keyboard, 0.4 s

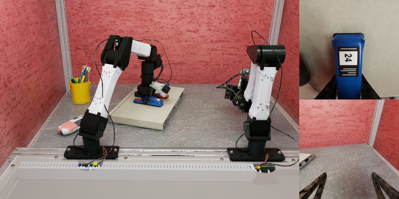R 419 528 1318, 11 12 99, 99 4 -11, 95. L -14 595 1338, -1 100 -2, -38 -2 -92, 40. Camera 651, 0 40 92, 100 0 0

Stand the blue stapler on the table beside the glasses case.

L> a12 r23 s1 q3 x16
